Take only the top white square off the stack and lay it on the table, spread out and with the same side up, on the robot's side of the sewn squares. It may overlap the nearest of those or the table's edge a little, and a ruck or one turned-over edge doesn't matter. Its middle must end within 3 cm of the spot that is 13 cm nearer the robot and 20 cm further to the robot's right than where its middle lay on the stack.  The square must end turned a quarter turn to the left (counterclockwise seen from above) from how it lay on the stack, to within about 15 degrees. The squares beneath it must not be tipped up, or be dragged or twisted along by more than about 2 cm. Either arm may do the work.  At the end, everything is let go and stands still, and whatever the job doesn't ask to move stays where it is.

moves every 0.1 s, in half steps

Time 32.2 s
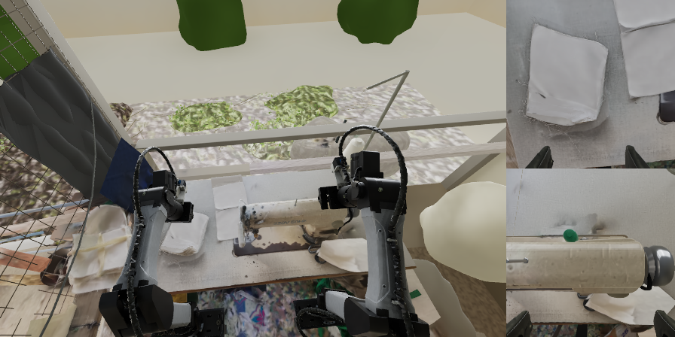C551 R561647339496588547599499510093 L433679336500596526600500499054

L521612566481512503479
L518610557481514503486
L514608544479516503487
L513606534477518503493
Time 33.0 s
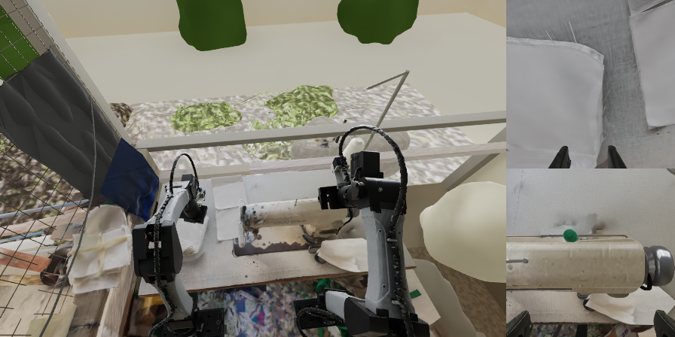C551 R561647339496588547599499510093 L436710345502600500599498487031

L504508513500508502500
L502502510502506502500
L502500510
L503500509
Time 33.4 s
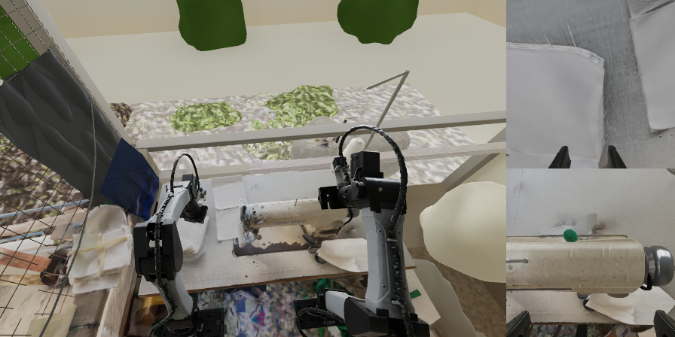C551 R561647339496588547599499510093 L436711345502600500599498486031

L503500507
L505500507
L503500507
L501500504
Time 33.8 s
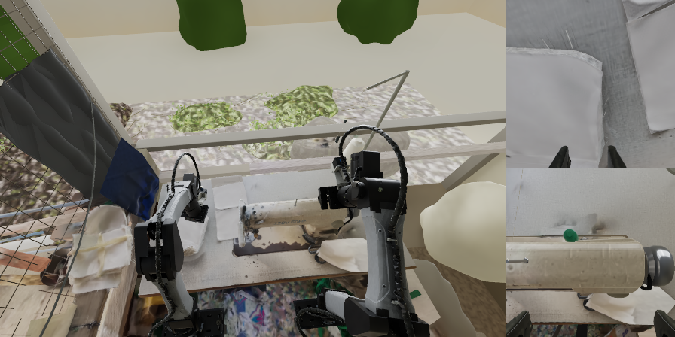C551 R561647339496588547599499510093 L437711346501600500599499484031

hold
hold
hold
L504526503
L509554505
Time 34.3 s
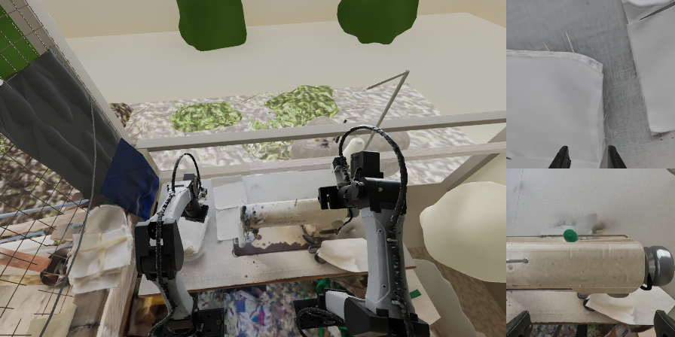C551 R561647339496588547599499510093 L437712347501600501599499484031

L510564503
L507566495
L503546496
L500528500
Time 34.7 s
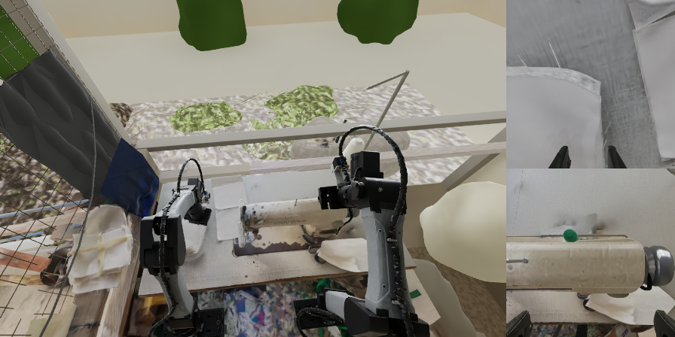C551 R561647339496588547599499510093 L438720348501600500598499482031

L500518498
L499514492
L500514488
L500512486
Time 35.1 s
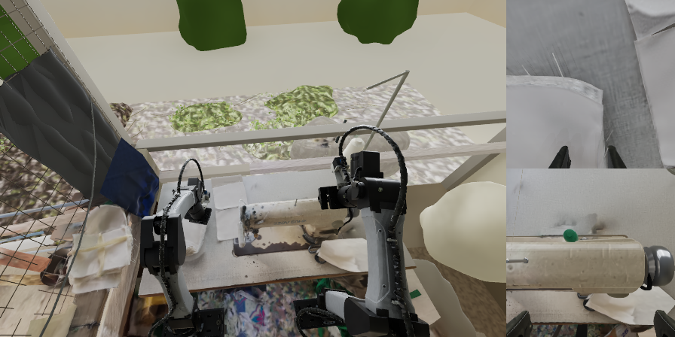C551 R561647339496588547599499510093 L438720349501600502598499482031

L500512486
L500512486
L500510488
L499504492
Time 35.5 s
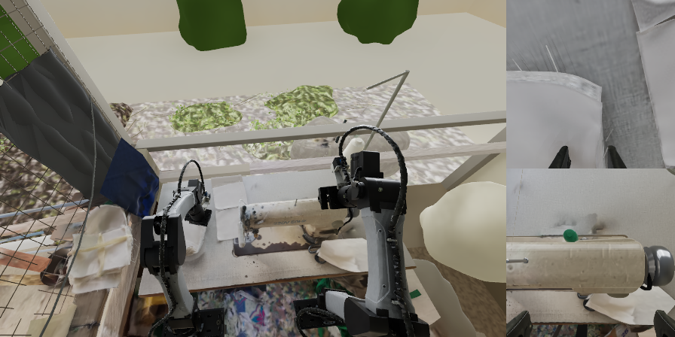C551 R561647339496588547599499510093 L438722347501600500598499483031

L501502496
hold
hold
L500498500500500500469
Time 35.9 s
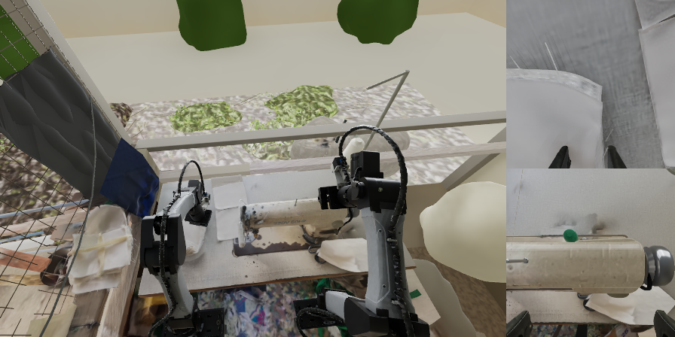C551 R561647339496588547599499510093 L438722347501600500599499484021

L500498500500500500469
L500498500500500500490
L500500500500502500493
L500500500500502500493
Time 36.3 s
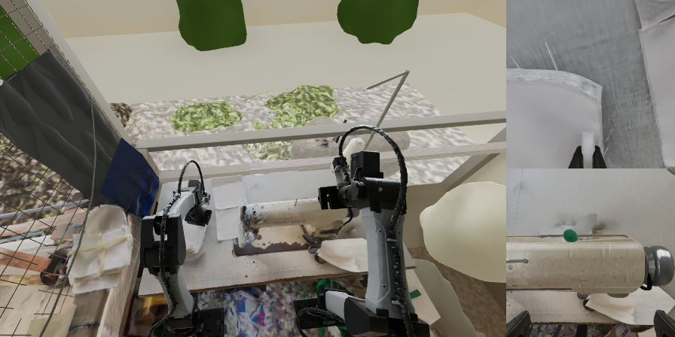C551 R561647339496588547599499510093 L438722347501600500599499484008

L500498500500502500493
L502484500500496500493
L504470501500492500493
L512444502500482500493
L519420507502472500493
L517428509504476501493
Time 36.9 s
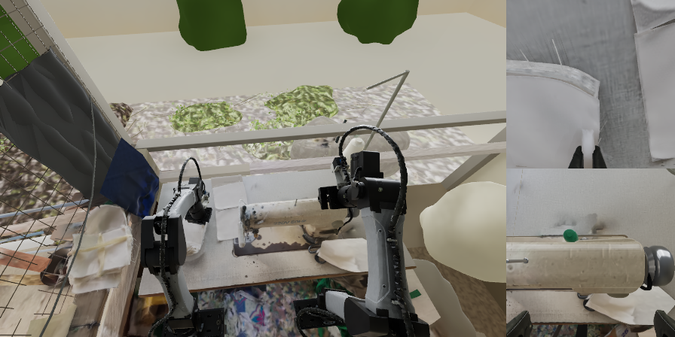C551 R561647339496588547599499510093 L439718348501600499600499491008

L512444504504484501493
L505464497502490500493
L502472498
L501472504
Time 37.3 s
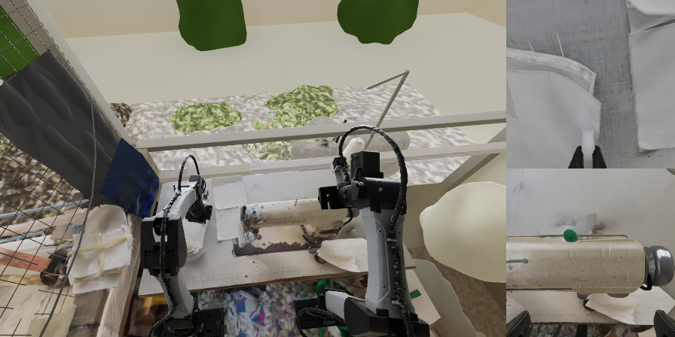C551 R561647339496588547599499510093 L440715347501600498600499497008

L501472506
L501474508
L501480506
L501490504
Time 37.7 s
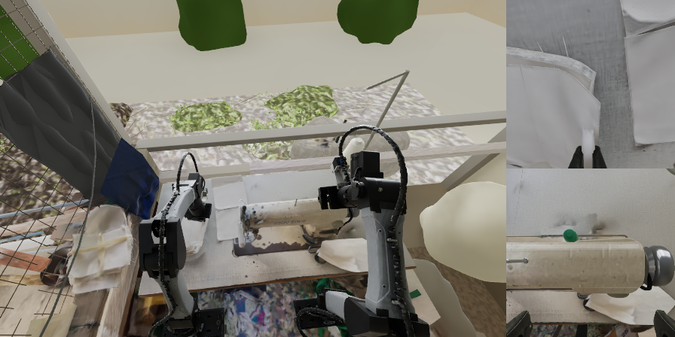C551 R561647339496588547599499510093 L440712348501600500600499497008

hold
hold
hold
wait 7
L503500494496488499493
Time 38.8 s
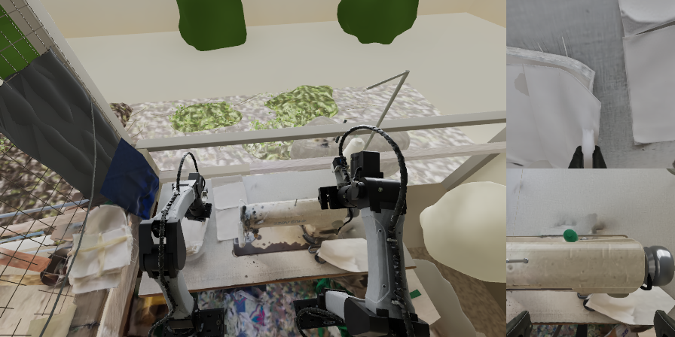C551 R561647339496588547599499510093 L440712348501600500600499498008

L508496489494474499493
L518492476490454501493
L526492461486440500493
L536496451484428498493
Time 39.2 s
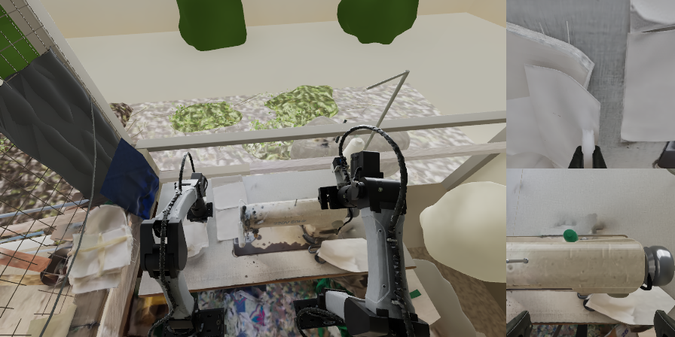C551 R561647339496588547599499510093 L443711346501600497598500517008

L539498443484422496493
L546504438486420496493
L552512435485418494493
L557522440487418492493
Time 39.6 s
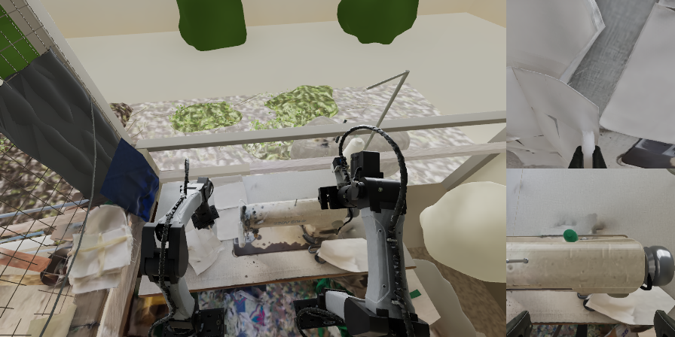C551 R561647339496588547599499510093 L450711339503600491586502551008

L557528446489416492493
L557534456493416493493
L557534468497416493493
L557536482499416494493
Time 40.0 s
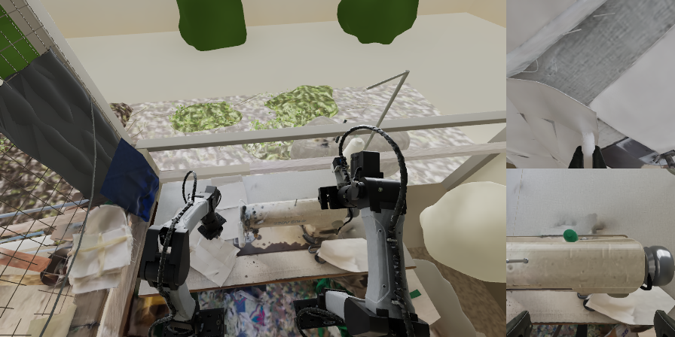C551 R561647339496588547599499510093 L459716332508599489561504579008

L556538492501416494493
L550536503503424496493
L543532508503434496493
L534526515503448496493
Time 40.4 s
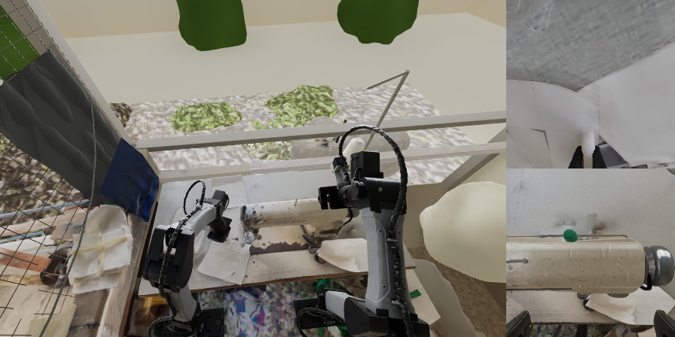C551 R561647339496588547599499510093 L466720333512599495532501595008

L525526512499460496493
L515526506496474497493
L512528500492484499493
L509524495494490499493
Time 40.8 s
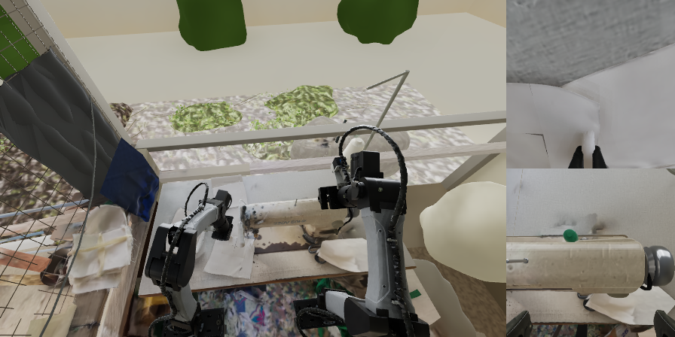C551 R561647339496588547599499510093 L468722335513599497520500598008

L505518495494494499493
L503512496496496497493
L503512494
L503512494
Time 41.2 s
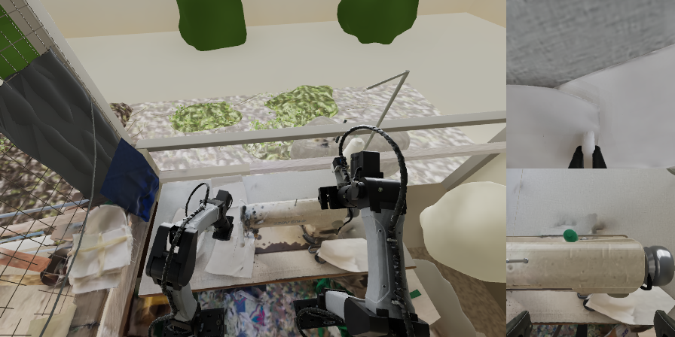C551 R561647339496588547599499510093 L469722336513599498519500598008

L501512492
L501512492
L499510492
L499508494
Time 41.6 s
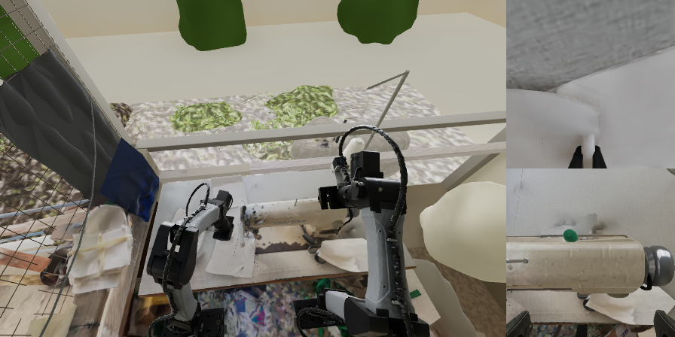C551 R561647339496588547599499510093 L469723336514599497518501598008

L497506493
L497504493
L497504493
L499502496
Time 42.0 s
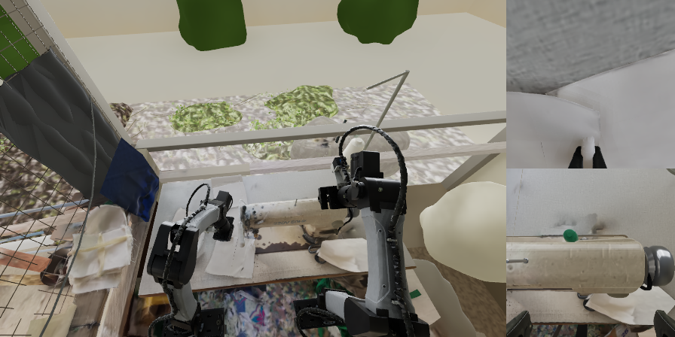C551 R561647339496588547599499510093 L469724335514599496518501598008

hold
L498500498498500502523
L498500498498500502523
L498500498498500500517
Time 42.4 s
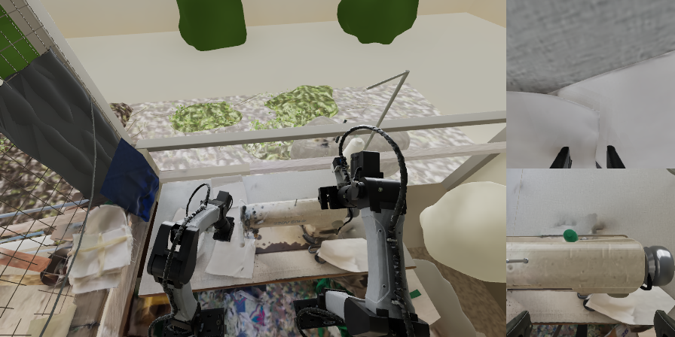C551 R561647339496588547599499510093 L469724335514599496518502598029

hold
hold
hold
L498480498
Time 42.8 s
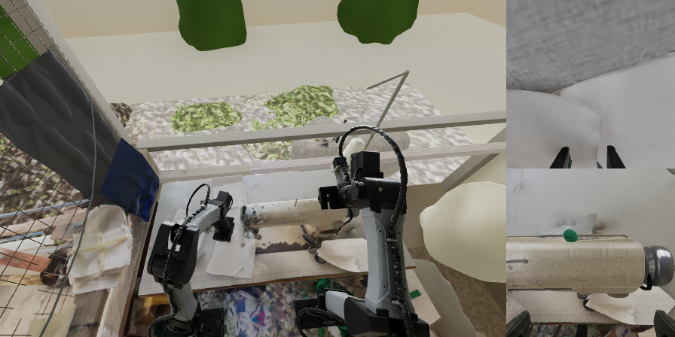C551 R561647339496588547599499510093 L469724334514599495518502598030

L495464495
L490440486502500500510
L488418484506500499510
L488414484508502499509
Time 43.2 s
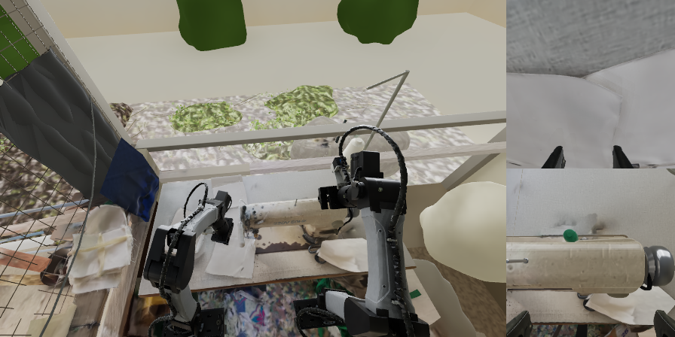C551 R561647339496588547599499510093 L468718331513599493518505598040

L489426482508502499500
L490452488
L493472495
L494482501
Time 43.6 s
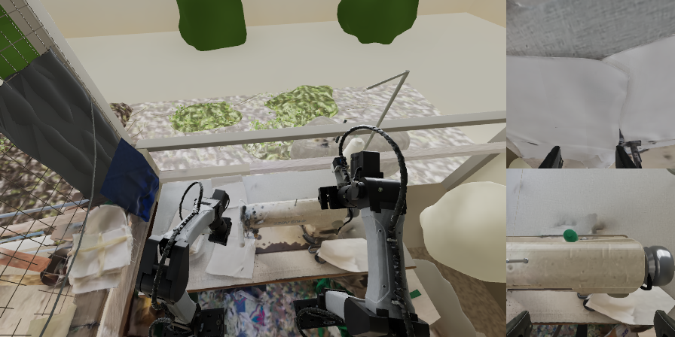C551 R561647339496588547599499510093 L467713328514599493518504598043

L495484505
L495484507
L497484508
L497484508
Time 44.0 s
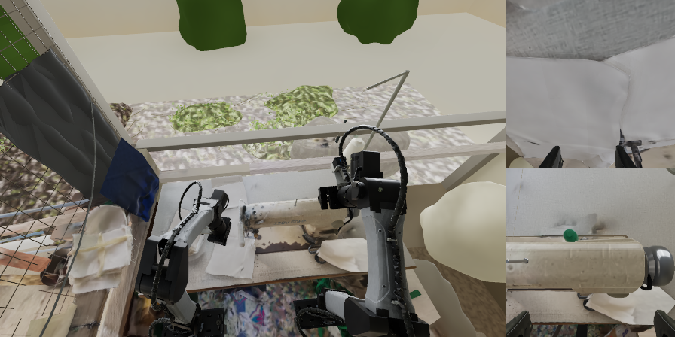C551 R561647339496588547599499510093 L467712328514599494518504598043

L499486508
L499492506
L501496506
L501498504
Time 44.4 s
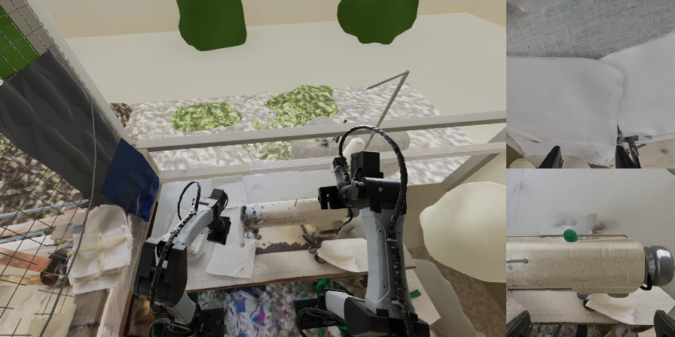C551 R561647339496588547599499510093 L467711329514599495519502598043

hold
hold
hold
hold
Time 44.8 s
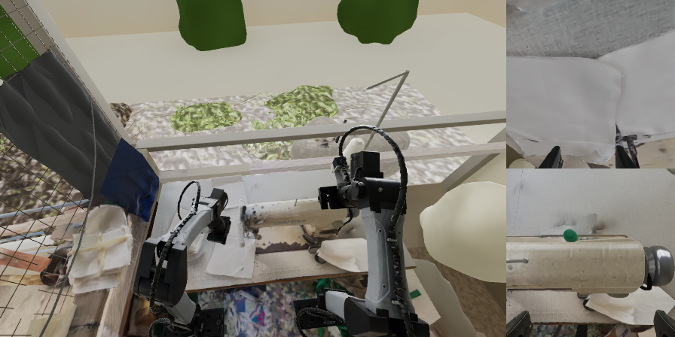C551 R561647339496588547599499510093 L467711329514599496519502598043

hold
hold
hold
hold
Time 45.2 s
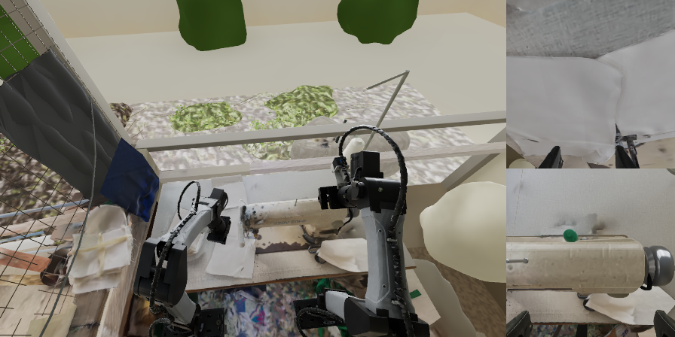C551 R561647339496588547599499510093 L467711329514599496519502598043

hold
hold
hold
hold
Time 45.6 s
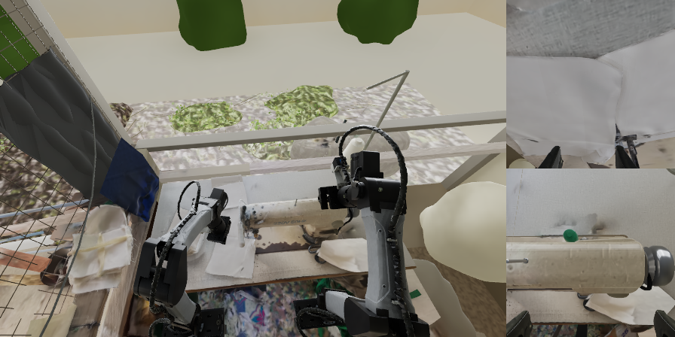C551 R561647339496588547599499510093 L467711329514599496519502598043

done
